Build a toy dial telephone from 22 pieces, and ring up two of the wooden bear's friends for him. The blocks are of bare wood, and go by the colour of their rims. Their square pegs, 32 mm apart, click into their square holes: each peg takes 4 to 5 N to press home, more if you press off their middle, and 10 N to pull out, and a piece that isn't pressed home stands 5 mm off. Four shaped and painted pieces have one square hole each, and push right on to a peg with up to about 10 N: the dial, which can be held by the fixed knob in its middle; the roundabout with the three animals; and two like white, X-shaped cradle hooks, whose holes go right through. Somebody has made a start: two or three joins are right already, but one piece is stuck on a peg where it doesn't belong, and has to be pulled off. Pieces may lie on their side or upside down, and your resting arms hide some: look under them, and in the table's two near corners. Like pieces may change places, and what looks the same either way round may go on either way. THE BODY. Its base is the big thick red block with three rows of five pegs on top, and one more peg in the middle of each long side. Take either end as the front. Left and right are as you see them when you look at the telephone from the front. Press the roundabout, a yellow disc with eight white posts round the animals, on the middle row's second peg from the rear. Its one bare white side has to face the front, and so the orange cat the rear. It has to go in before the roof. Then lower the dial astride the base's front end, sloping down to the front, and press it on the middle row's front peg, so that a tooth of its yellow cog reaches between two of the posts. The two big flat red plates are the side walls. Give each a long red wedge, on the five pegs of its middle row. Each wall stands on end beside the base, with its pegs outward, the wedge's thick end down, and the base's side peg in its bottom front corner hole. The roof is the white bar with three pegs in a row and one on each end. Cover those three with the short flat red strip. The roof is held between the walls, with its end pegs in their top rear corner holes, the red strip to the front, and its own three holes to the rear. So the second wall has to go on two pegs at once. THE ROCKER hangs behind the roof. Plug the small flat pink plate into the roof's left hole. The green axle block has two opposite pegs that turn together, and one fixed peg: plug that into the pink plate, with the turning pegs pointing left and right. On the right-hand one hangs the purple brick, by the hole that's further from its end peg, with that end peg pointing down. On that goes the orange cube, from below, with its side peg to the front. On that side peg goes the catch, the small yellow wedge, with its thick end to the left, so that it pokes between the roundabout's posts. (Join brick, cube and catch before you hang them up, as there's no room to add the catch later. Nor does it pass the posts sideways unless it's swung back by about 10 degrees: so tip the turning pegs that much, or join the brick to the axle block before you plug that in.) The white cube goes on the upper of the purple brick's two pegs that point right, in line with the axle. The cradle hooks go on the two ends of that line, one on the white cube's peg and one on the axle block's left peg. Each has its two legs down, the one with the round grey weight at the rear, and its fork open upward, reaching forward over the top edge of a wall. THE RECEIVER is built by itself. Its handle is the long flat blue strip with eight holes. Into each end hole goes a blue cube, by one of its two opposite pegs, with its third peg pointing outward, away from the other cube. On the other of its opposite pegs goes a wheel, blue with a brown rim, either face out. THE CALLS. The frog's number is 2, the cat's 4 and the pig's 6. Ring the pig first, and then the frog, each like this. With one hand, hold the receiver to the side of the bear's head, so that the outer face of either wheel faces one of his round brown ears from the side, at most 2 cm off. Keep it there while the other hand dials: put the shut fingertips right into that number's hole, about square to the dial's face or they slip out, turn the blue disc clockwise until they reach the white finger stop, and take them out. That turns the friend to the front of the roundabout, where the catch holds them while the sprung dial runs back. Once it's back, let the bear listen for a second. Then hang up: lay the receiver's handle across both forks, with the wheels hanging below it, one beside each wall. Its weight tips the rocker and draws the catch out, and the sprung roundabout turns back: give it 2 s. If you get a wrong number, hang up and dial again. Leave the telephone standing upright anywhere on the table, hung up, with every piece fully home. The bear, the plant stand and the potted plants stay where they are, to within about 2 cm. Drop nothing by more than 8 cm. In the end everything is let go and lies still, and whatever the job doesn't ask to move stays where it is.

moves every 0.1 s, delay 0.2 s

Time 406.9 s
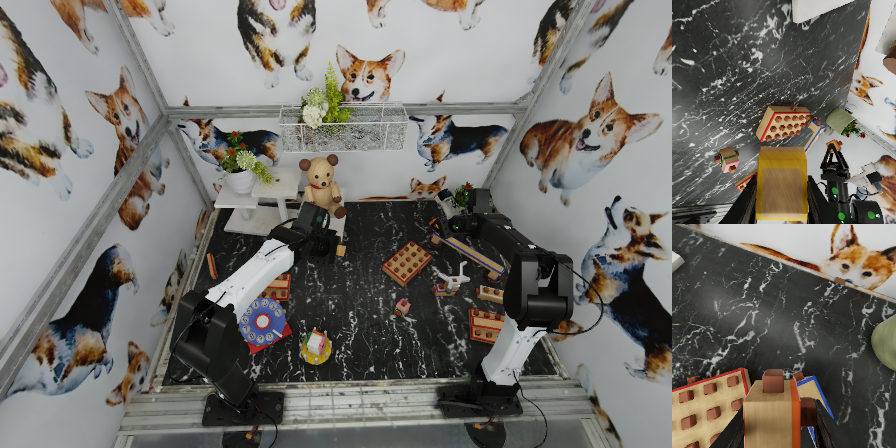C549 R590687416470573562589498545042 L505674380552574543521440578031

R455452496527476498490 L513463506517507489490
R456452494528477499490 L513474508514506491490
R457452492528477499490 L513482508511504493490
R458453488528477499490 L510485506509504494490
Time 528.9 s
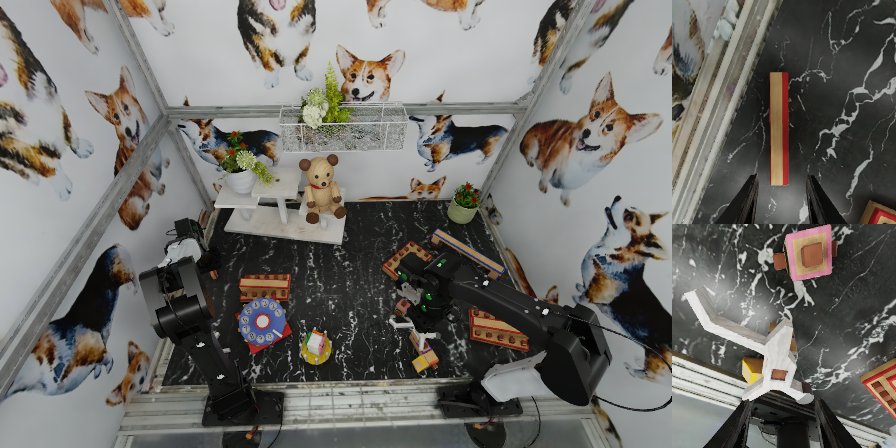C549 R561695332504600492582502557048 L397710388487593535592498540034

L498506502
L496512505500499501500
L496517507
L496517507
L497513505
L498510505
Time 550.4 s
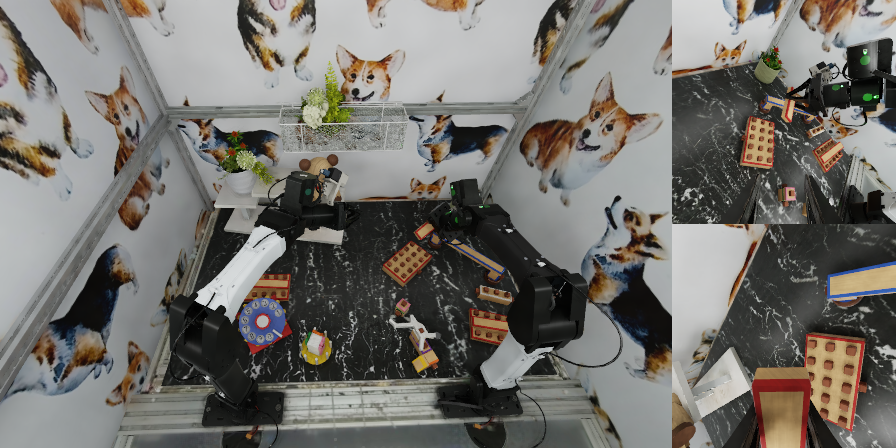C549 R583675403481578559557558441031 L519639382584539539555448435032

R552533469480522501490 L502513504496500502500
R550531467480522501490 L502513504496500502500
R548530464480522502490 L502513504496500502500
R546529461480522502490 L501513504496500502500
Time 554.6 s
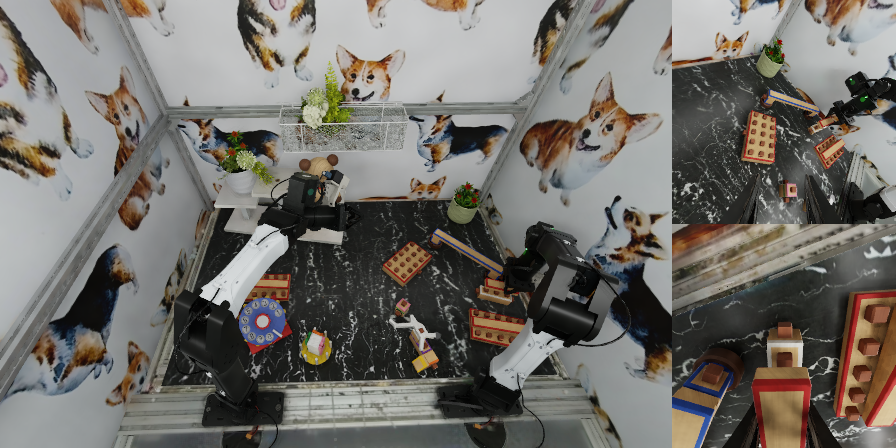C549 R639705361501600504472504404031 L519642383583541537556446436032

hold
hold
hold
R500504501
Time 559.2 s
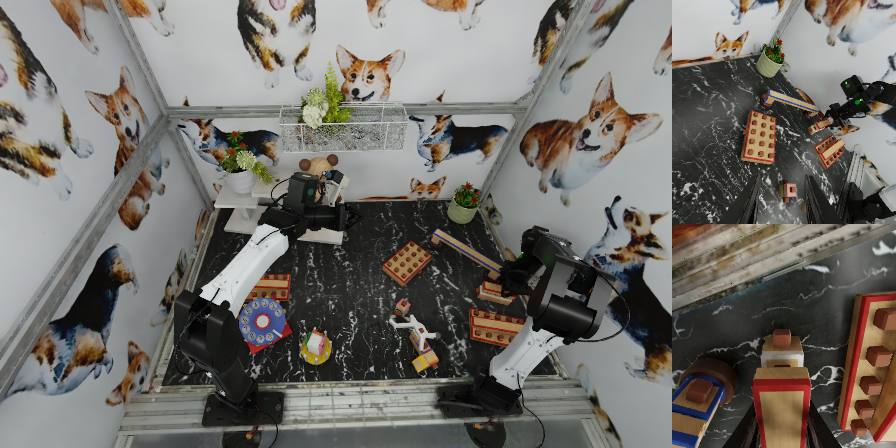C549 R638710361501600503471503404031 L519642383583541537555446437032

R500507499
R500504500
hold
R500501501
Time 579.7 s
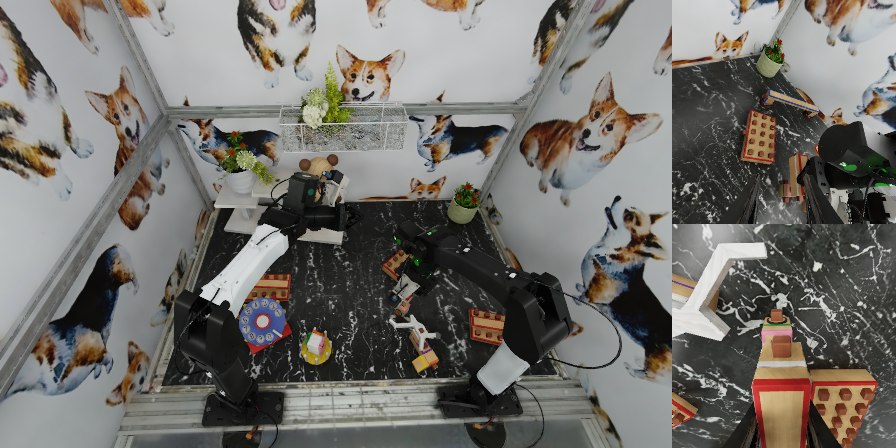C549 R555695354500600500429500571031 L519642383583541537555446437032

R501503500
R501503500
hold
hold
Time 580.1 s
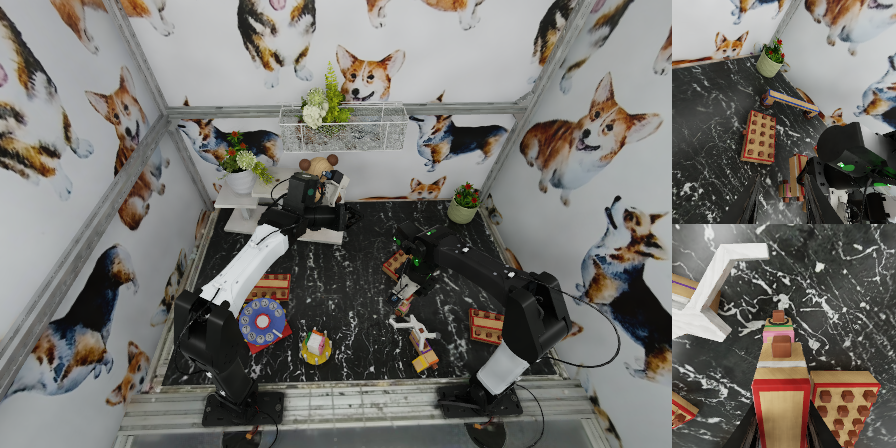C549 R555696353501600499429501571031 L519642383583541537555446437032

R502500499
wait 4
R501501499
R502503499499500499490
R503505498
R502504498
R502504499
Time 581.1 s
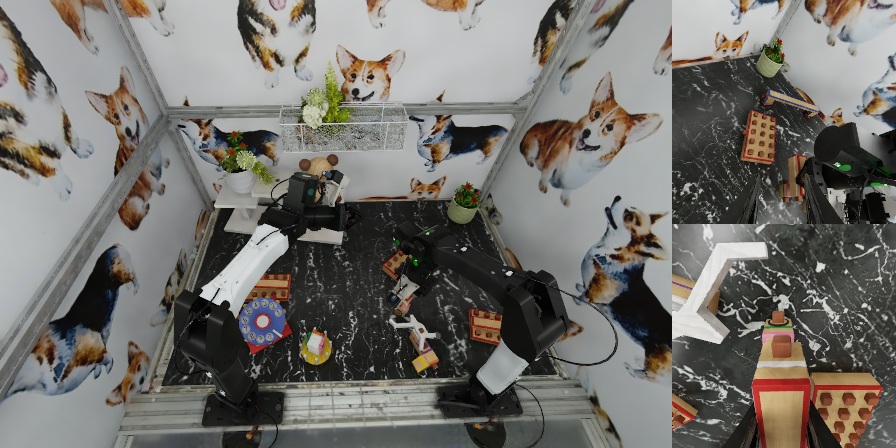C549 R555696354501600499429502571031 L519642383583541537555446437032

R502503499
R502502499
R502502499
R502502500
R502502500
R502502499
R502502499
R502502499
R502502500
R502502499
R502502500
R502502500
R502502500
R502502500
R502502500
R501502500
R501502500
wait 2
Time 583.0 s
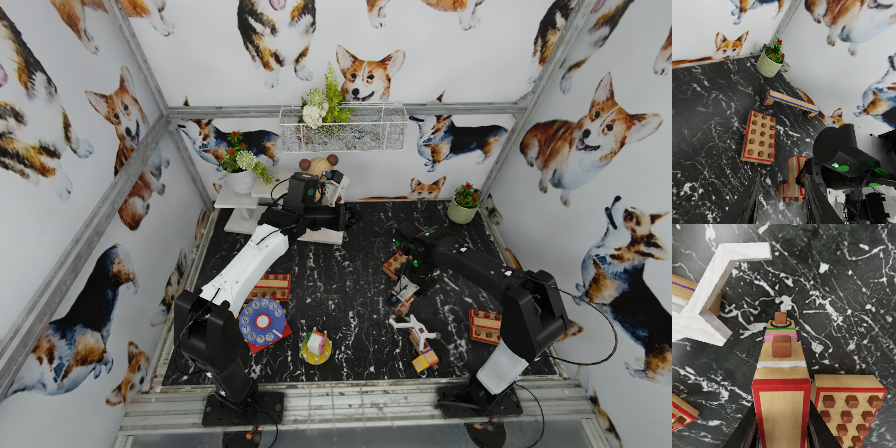C549 R555697353501600498429503571031 L519642383583541537555446437032

hold
R502500501
R502500502
R502500502
R502499502
R501500501
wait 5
R501502500499500499490
R501505500498500498490
R501507500497500498490
R501508500497500498490
R501504500
hold
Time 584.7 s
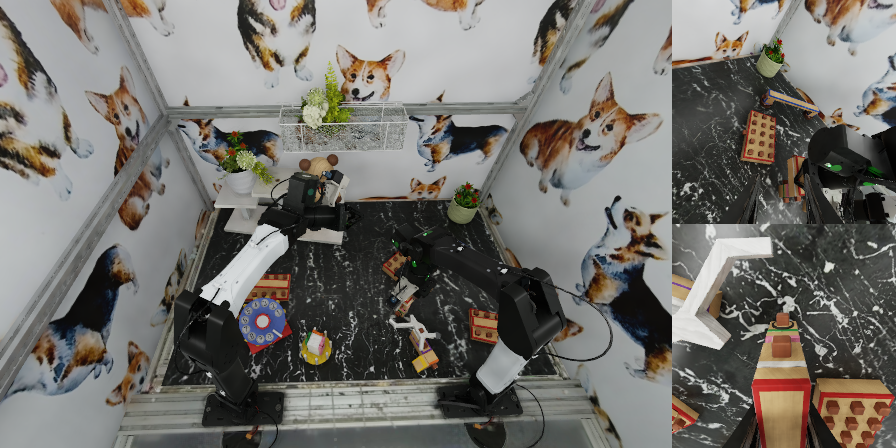C549 R556699353503600496429505570031 L519642383583541537555446437032

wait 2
R502506498
R502511497501499499490
R504513496500499498490
R505514495
R505514494498499497490
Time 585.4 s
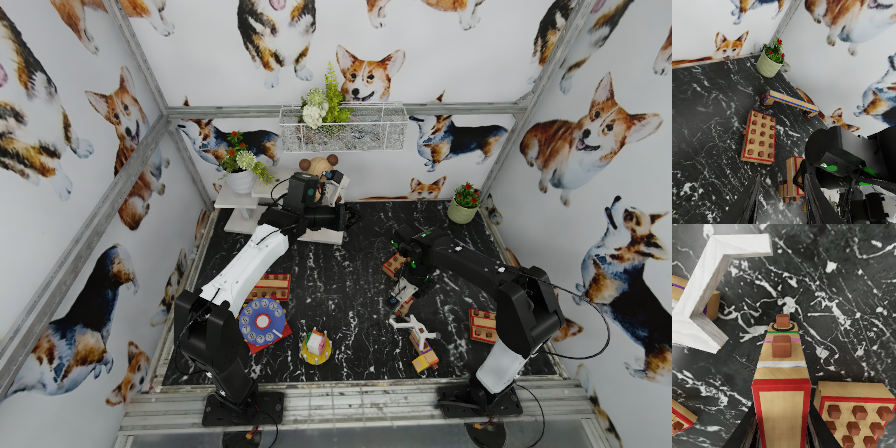C549 R556700353503600496429505570031 L519642383583541537555446437032

R506516493497499496490
R506516493496499496490
R506516493496500496490
R506516493496500496490
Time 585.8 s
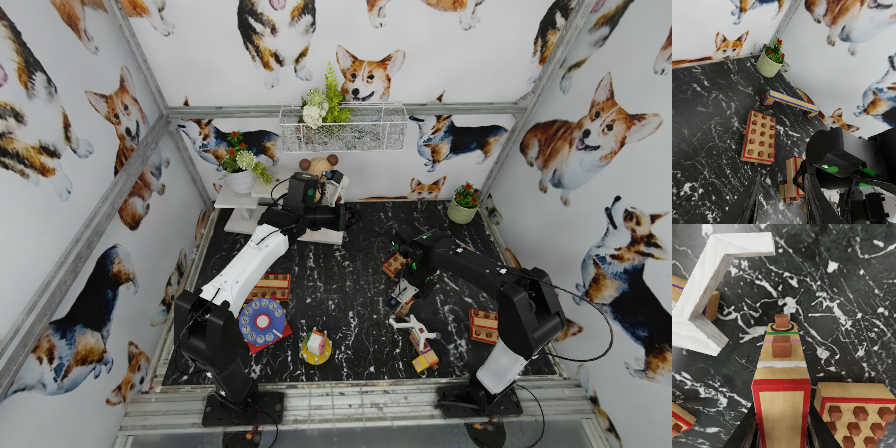C549 R556701353502600496429504570031 L519642383583541537555446437032

R506516493496500496490
R503510496498500497490
R501504498500500499490
R499500500501500501490
R497495503503500502490
R497495503503500502490
R497495502503500502490
R497495503503500502490
R497495503503500502490
R498498502502500501490
R499500500501500500490
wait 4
R499494501 L501506497497502500500
R499488501 L502512494493504501500
R496476502502499501490 L503523488486507501514
R493465502504498502490 L504533483480510502514
R481459504508496506490 L504534479477512501518
R471458501511493509490 L503531477476512500511
R475466499510494508490 L500518481483509499506
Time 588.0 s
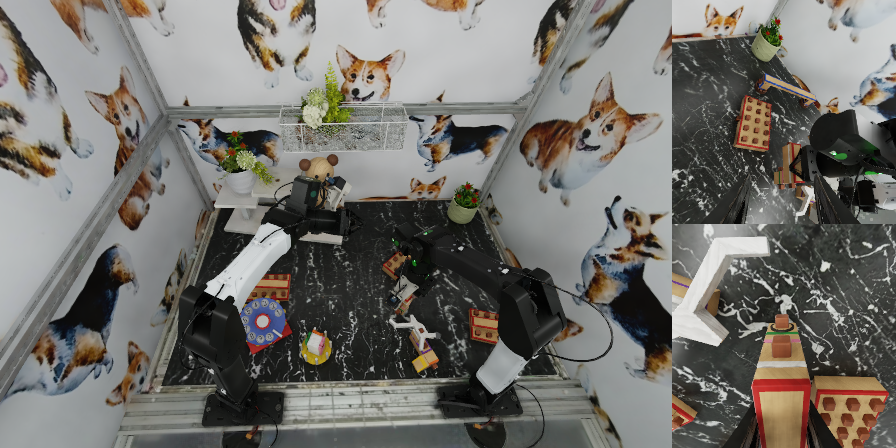C549 R555697354502600498428503570031 L521649380584547527553439441047

R471464499511493511490 L499513482483508498507
R467463501512493513490 L499511481483508497506
R467465502512494513490 L499510484484507497500
R462460501513492516490 L498512483482507497500
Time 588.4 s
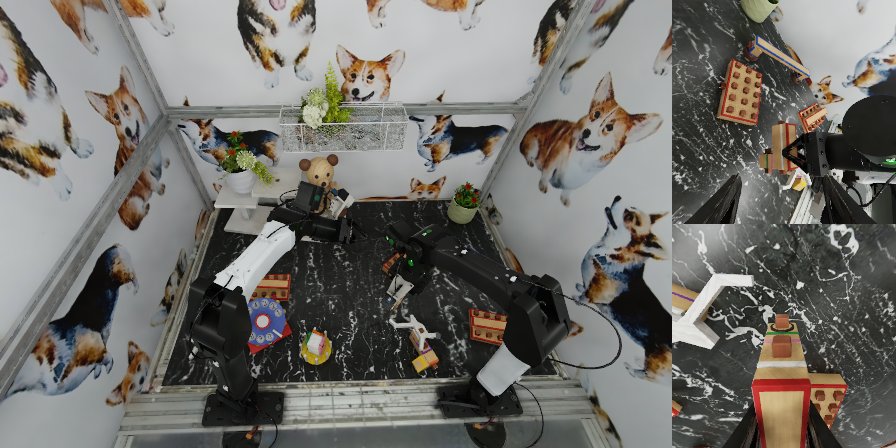C549 R549691353497600504424495564031 L521656376585551513549430448058

R461457500514492517490 L498511482481508497500
R464459501513493516490 L498507483483507497500
R465458500512493516490 L498506483483506496500
R469460500511495515490 L498503484484505496500
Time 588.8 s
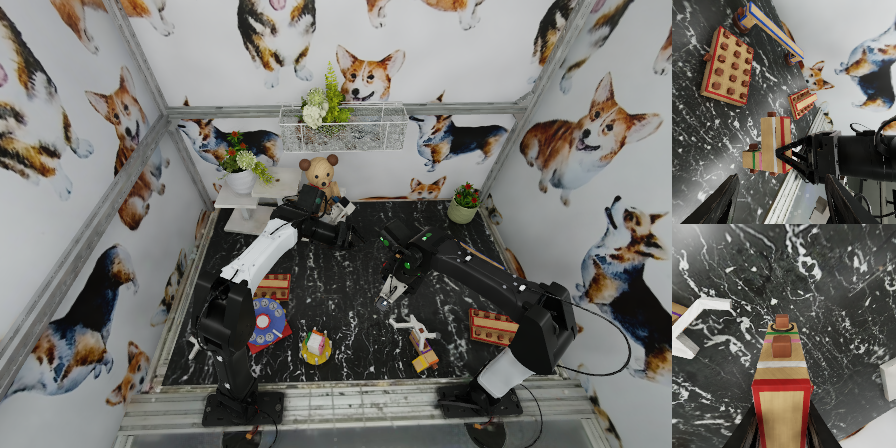C549 R540684351487598513419482556031 L521661371587550498545421458061

R471462500510495515490 L498502486486504496500
R476466501509496513490 L499501490488503497500
R479467501508497513490 L501501492491503497500
R480468501508498512490 L503501493492502497500
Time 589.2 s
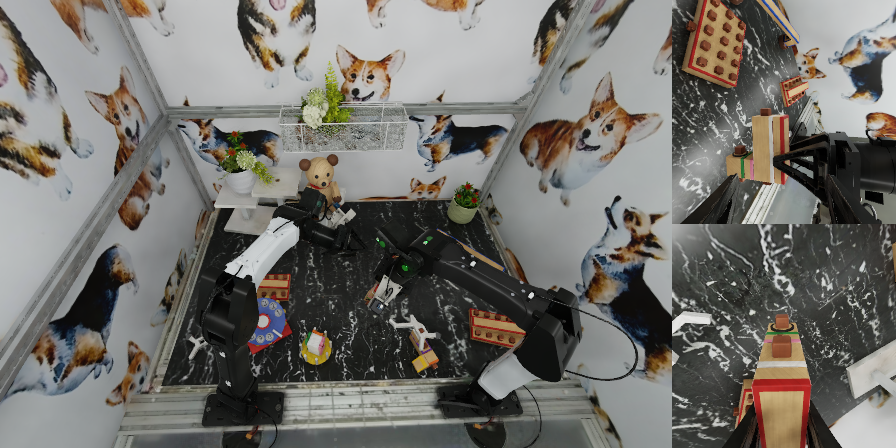C549 R533679349479596518417473549031 L521663368587547489542415467061

R481468500508498512490 L504501494493502498500
R481467500508498512490 L505502494493502498500
R483468502507498512490 L506503494494502498500
R483468502507498512490 L507503494494501498500
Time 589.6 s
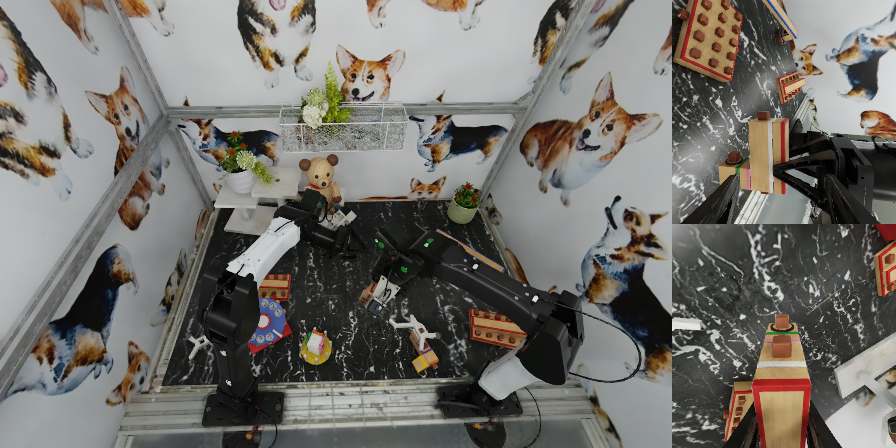C549 R531677348476595519417469546031 L522663367588546486540414470061

R483468501507498512490 L509503494495501498500
R483469501507498511490 L508504494495501498500
R485470501507498511490 L505504494495501499500
R487472503506499510490 L503504495495501499500
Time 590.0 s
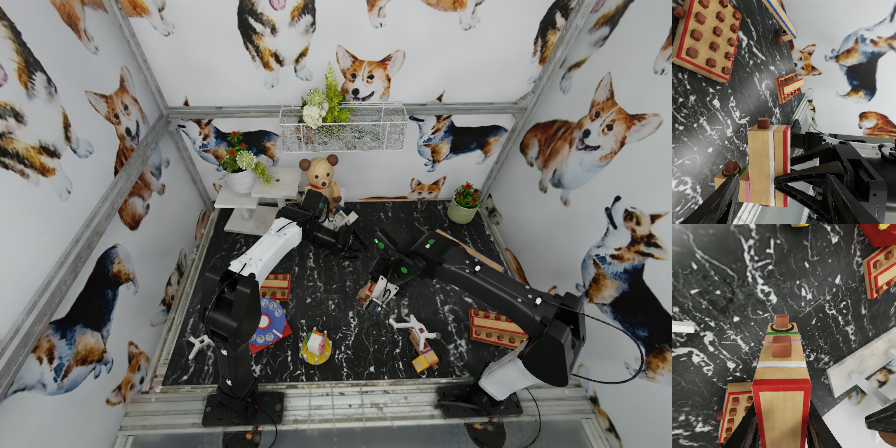C549 R529675348472594521417466544031 L523664367588545485540413471061

R489473503506500510490 L502503495495501499500
R489474503505500509490 L501503495496501499500
R489474503505500509490 L501503494496501499500
R489474503505500509490 L501504494495501499500
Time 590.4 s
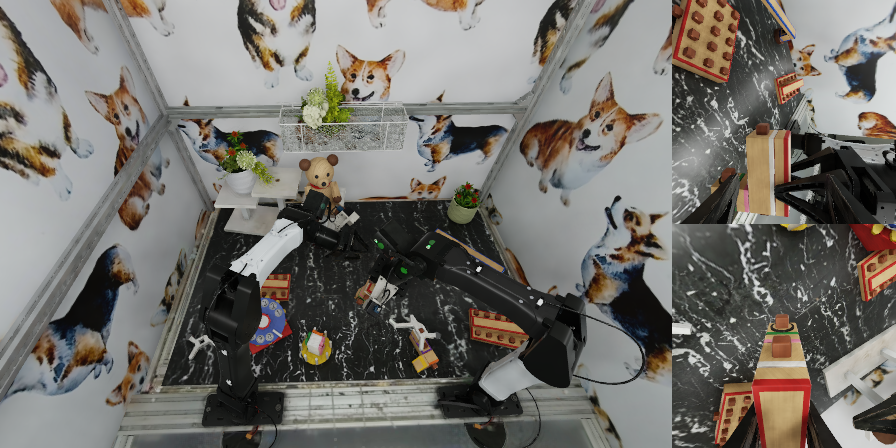C549 R528675348471593521417465543031 L524664367588545486540413471061

R490475503505500509490 L501504494495501499500
R490475502505500509490 L501503494496501499500
R491478502505500508490 L501503494496501499500
R492481501504500507490 L501502494496501499500
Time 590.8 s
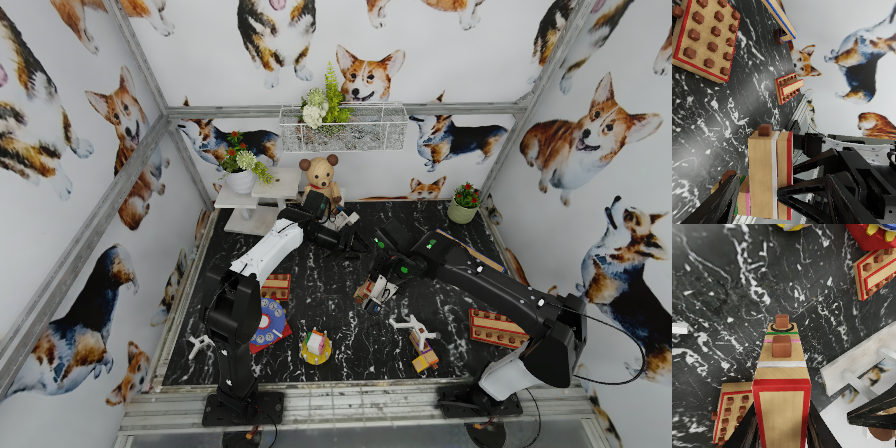C549 R528674348470593522417463543031 L524664367588545486540413471061

R492483502503500506490 L501502494496501499500
R493484502503500506490 L501501493496502499500
R493484502503499506490 L501502493496502500500
R493485502503500505490 L501502493495502500500
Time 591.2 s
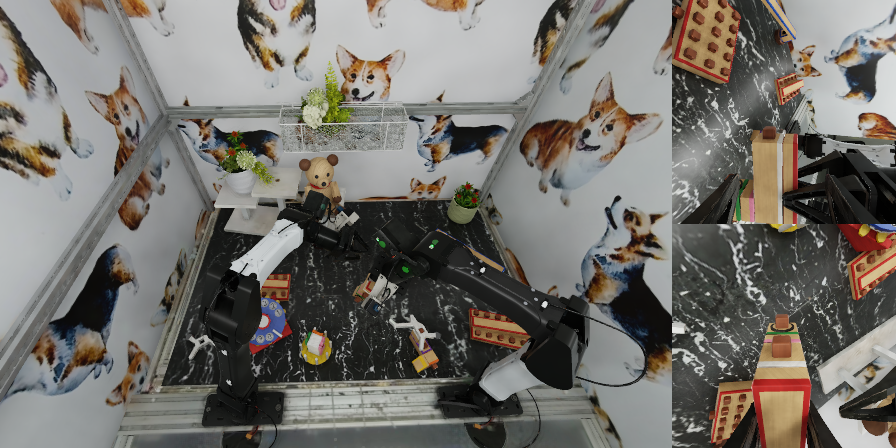C549 R527672348468592523418461543031 L524664367588545486540413471061

R494485502503500505490 L501502493496502500500
R494485502503500505490 L501501494496502499500
R494486502503500505490 L501501494496502499500
R494486502503500505490 L501501494496502499500
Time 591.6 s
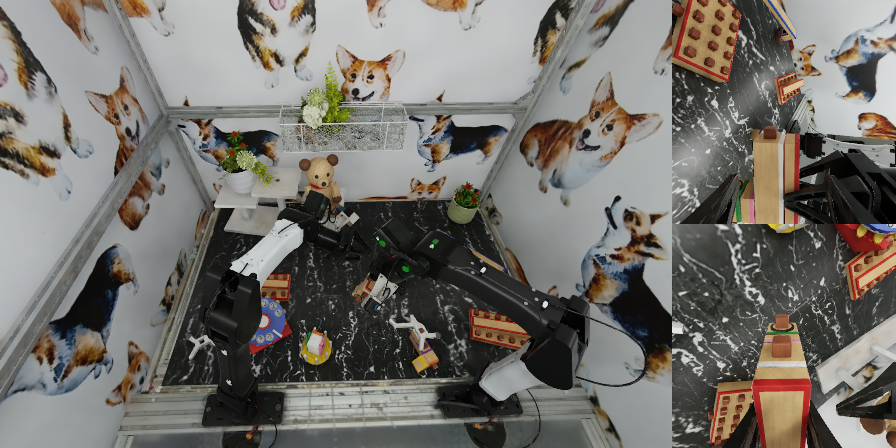C549 R527672348468592523418461543031 L524665367588545486540413472061

R494486502503500505490 L501501494496502499500
R494486502503500505490 L501501494496502499500
R494486502503500505490 L501501494496502499500
R494487502503500505490 L501501495497501499500
R495489501503500504490 L501501496
R497493500502500503490 L501501498
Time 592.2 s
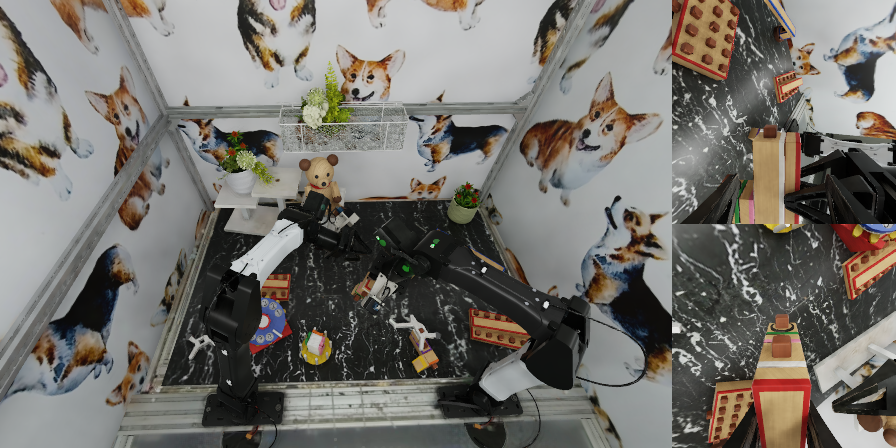C549 R527671348467591524419460542031 L524665366588544485539412473061

R498497500 L500501498
R499498501 L500501498
L500502499
L500502499
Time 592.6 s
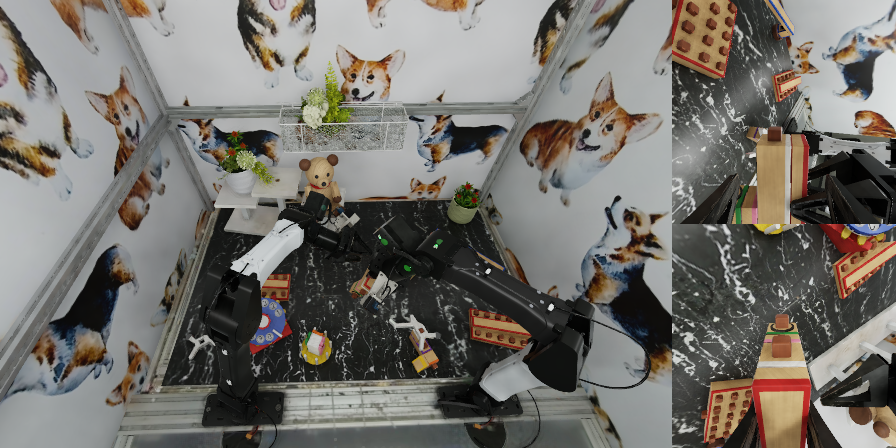C549 R526669348464590525420457542031 L524664366588544484539412473061

L500502499
L505505498
L510508497500501500500
L515510495
L515509496
L511509499
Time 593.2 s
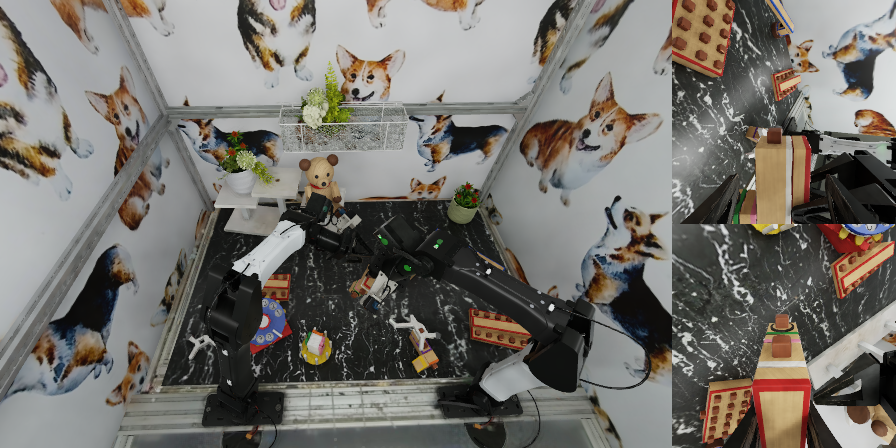C549 R525668348464590526420456541031 L526665365588543482538411473061

L508507502500499500500
L507507503
L507508502
L508509501
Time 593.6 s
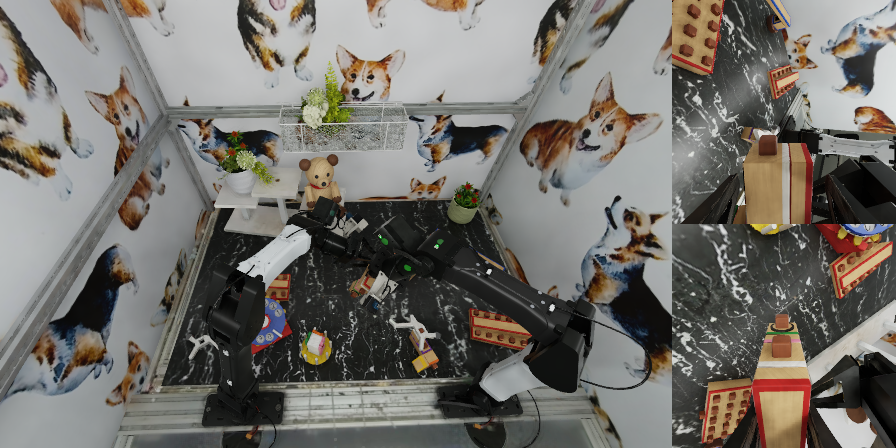C549 R525668348463589526420455541031 L530667363589542480536411473061

L508508501499499501500
L506508502
L504508502
L502506502
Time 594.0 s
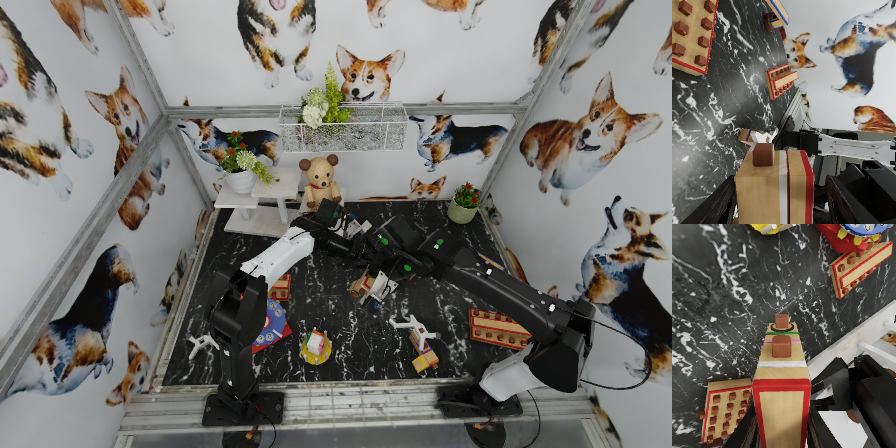C549 R525668348463589526420455541031 L532668362589542479536411473061

L501506502
L501505502
L500505502
L500505502
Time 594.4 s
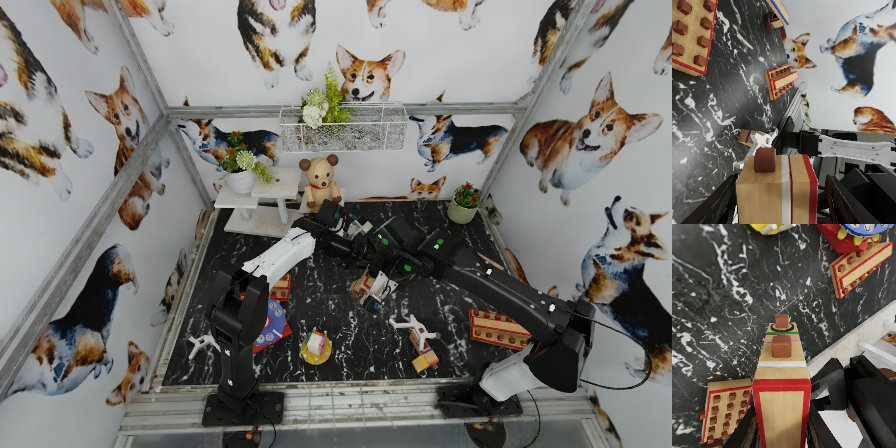C549 R525668348463589526420455541031 L533668362589541479535410473061

L500505502
L500505502
L500505502
L500505502
L500504502
L500502502
hold
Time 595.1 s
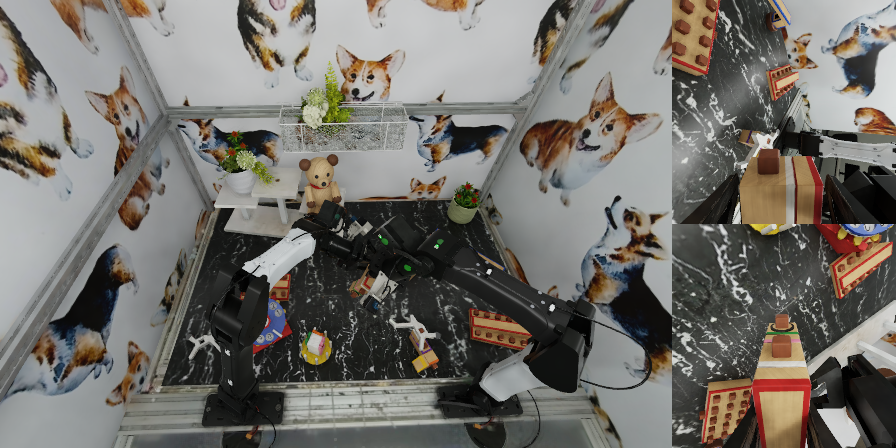C549 R525668348463589526420455541031 L533669362589542480536411474061

hold
hold
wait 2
L498499502
L497498503
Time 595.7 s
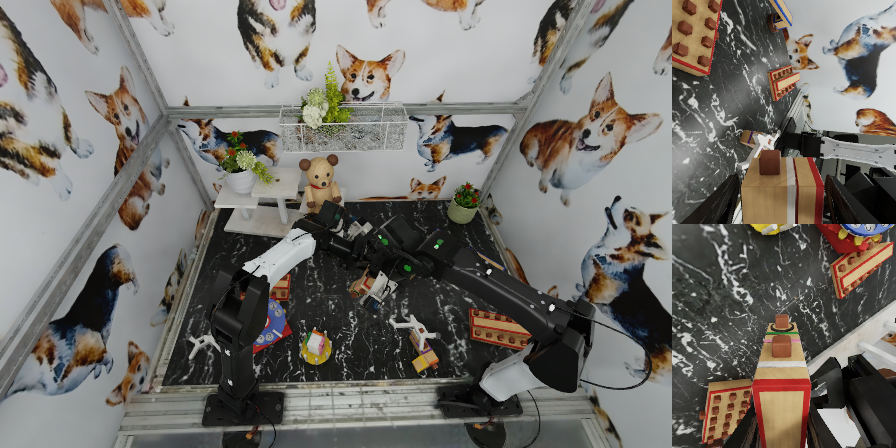C549 R525668348463589526420456541031 L533669362588542480537411474061

L497498503
L498498502
L500498500
L500497499
L500497500
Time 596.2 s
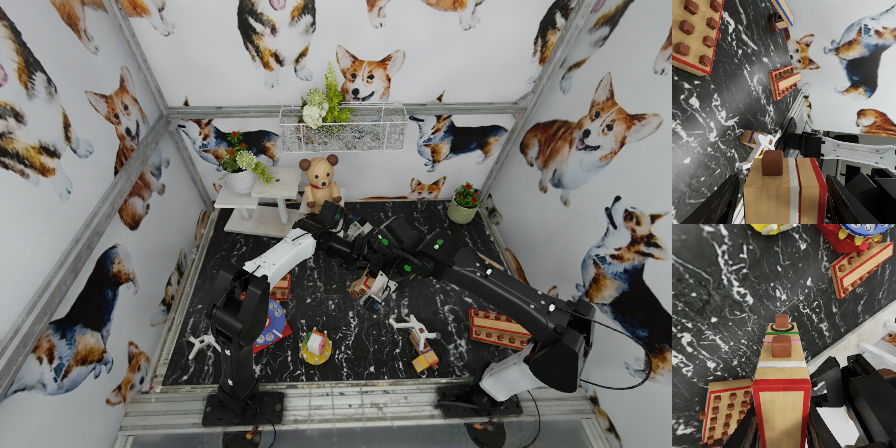C549 R525668348463589526420456541031 L533670362588543480537411474061

L499497501
L499497501
L499497501
L499497501
L499497501
L499497501
L499497500
L500497500
L500497500
L499497501
L499497501
L499497501
L500497500
L500497500
L499497500
L499497501
L499497501
L499497501
L499497500
L500497500
L500497500
L499497501
L499497501
L499497501
L500497500501501500460
L500497500501501500460
L499498501501500501460
L499498502501500501460
L499498502501500501460
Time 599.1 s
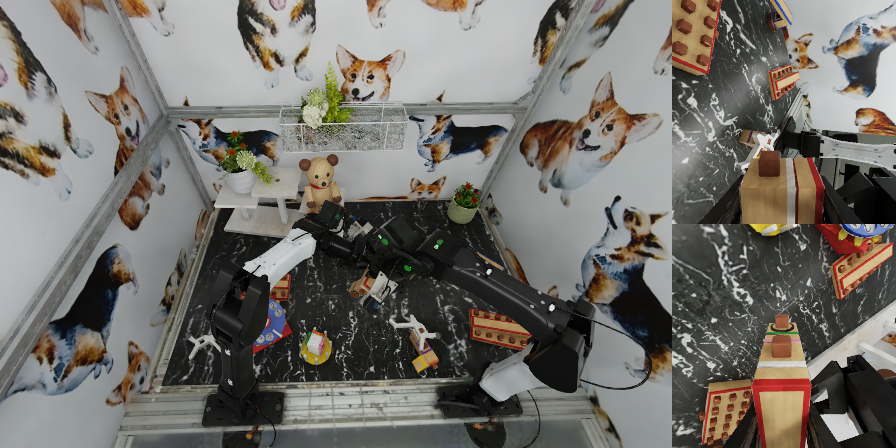C549 R525668348463589526420456541031 L533669362588542480536411474047

L499498501
L499498502
L499498502
L499498502
L499498501
L499498502
L499498501
L499498501
